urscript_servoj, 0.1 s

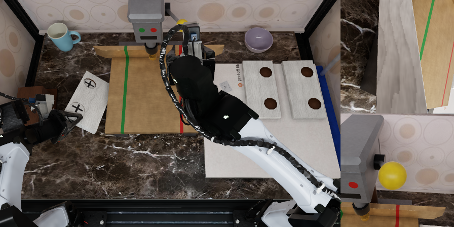R joints 49 91 96 -26 41 13, 388 -50 406, 96 7 -27, 7 -100 2, 62. L joints 21 73 47 -36 47 -23, 303 288 164, 56 -57 -60, 26 -57 78, 19. Camera -6 -15 942, 39 1 -92, 0 -100 -1
servoj([0.8493, 1.5858, 1.6681, -0.4486, 0.7206, 0.2252]) # right
rq_move(84) # right
servoj([0.3704, 1.2784, 0.8135, -0.6224, 0.8139, -0.4029]) # left
rq_move(204) # left

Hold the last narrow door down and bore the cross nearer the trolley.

servoj([0.8468, 1.5914, 1.6583, -0.4167, 0.7086, 0.2205]) # right
servoj([0.2977, 1.3426, 0.8149, -0.5467, 0.8901, -0.4850]) # left
rq_move(255) # left
